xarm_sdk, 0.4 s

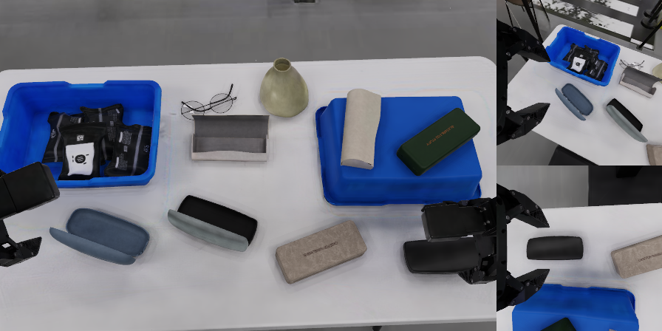R 362 -371 73, 8 0 -100, 100 2 8, 83. L 387 334 225, 42 0 -91, -83 -39 -39, 83. Camera 136 7 852, 46 -1 -89, -3 -100 0
right.set_servo_cartesian([361.8, -370.8, 73.4, 175.4, 0.0, 91.2])
right.set_gripper_position(681)
left.set_servo_cartesian([387.0, 333.7, 224.8, -156.7, -9.4, -69.1])
left.set_gripper_position(679)

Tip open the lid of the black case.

right.set_servo_cartesian([365.4, -371.5, 45.2, 175.0, -0.3, 91.7])
right.set_gripper_position(678)
left.set_servo_cartesian([386.3, 333.0, 224.9, -156.8, -9.3, -69.3])
left.set_gripper_position(684)
